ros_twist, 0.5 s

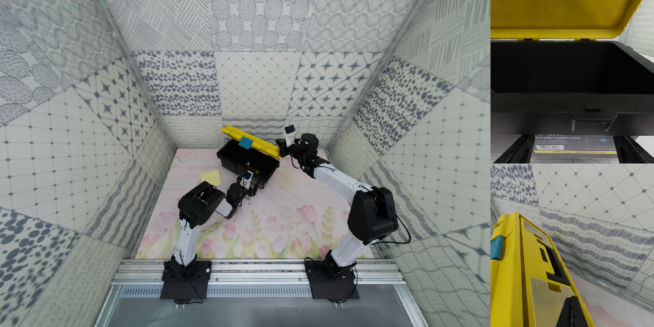R 528 -116 281, 82 52 -22, 54 -84 2, 0. L 423 14 83, 82 -54 -15, -55 -83 0, 79. Camera -44 61 802, 63 -1 -78, -1 -100 1

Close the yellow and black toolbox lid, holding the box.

right_twist: {linear: {x: -0.079, y: 0.064, z: -0.081}, angular: {x: -0.18, y: 0.26, z: -0.07}}
right_gripper: {position: 0.000}
left_twist: {linear: {x: 0.000, y: 0.000, z: 0.000}, angular: {x: 0.00, y: 0.00, z: 0.00}}
left_gripper: {position: 0.080}
